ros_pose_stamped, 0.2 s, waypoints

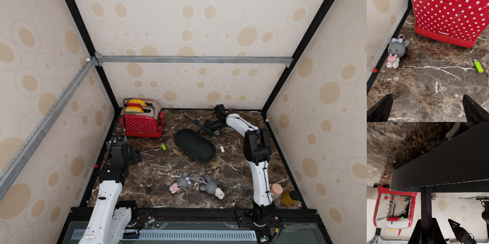R 448 -44 95, -3 78 -63, -99 -11 -9, 12. L 256 341 176, 71 19 -67, 25 -97 -1, 94. Camera -139 71 893, 65 -1 -76, 0 -100 2
right_pose: {position: {x: 0.4484, y: -0.0445, z: 0.0950}, orientation: {x: -0.685, y: 0.588, z: 0.294, w: 0.315}}
right_gripper: {position: 0.0121}
left_pose: {position: {x: 0.2556, y: 0.3408, z: 0.1763}, orientation: {x: -0.907, y: -0.115, z: -0.401, w: 0.054}}
left_gripper: {position: 0.0942}

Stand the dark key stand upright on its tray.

right_pose: {position: {x: 0.4342, y: -0.0386, z: 0.0845}, orientation: {x: -0.665, y: 0.587, z: 0.344, w: 0.308}}
right_gripper: {position: 0.0000}
left_pose: {position: {x: 0.2581, y: 0.3426, z: 0.1852}, orientation: {x: -0.902, y: -0.115, z: -0.412, w: 0.056}}
